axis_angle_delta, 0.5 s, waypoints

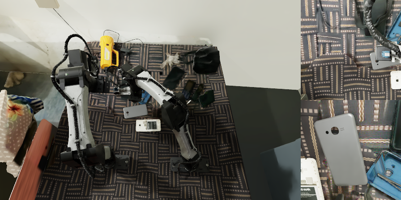R 321 98 118, 1 10 -100, 100 0 1, 21. L 274 250 312, 46 -2 -89, 0 -100 2, 94. Camera -132 13 932, 49 0 -87, 4 -100 2

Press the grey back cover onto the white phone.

right position: -1.6 0.8 1.8; rotation: 0.06 -0.01 1.00 14.3; gripper: 2.1
left position: 0.0 0.0 0.0
